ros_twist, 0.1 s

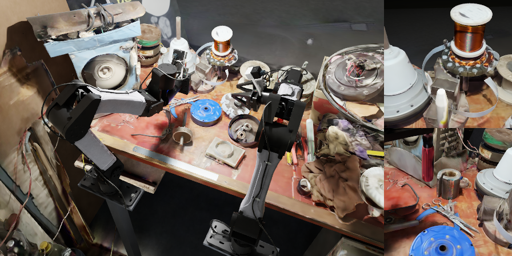R 438 -36 186, 4 98 -19, 100 -3 6, 44. L 407 150 233, 98 4 -19, 4 -100 -2, 6. Camera -400 -253 999, 58 27 -77, 43 -90 0

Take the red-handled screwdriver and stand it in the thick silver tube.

right_twist: {linear: {x: 0.008, y: -0.004, z: 0.005}, angular: {x: 0.00, y: 0.00, z: 0.00}}
right_gripper: {position: 0.045}
left_twist: {linear: {x: 0.018, y: 0.109, z: -0.004}, angular: {x: -0.03, y: -0.02, z: 0.69}}
left_gripper: {position: 0.000}
